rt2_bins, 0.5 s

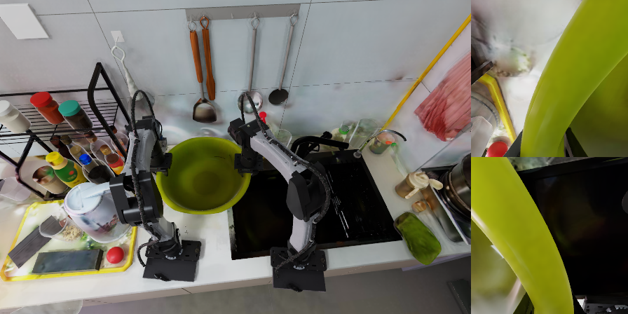R 259 -25 165, -5 3 -100, 4 -100 -3, 29. L 241 298 163, -7 1 -100, 8 -100 -2, 31. Camera -194 -8 957, 56 3 -83, 7 -100 1

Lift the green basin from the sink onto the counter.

0 128 150 122 127 129 123 207 133 150 121 126 131 124 198
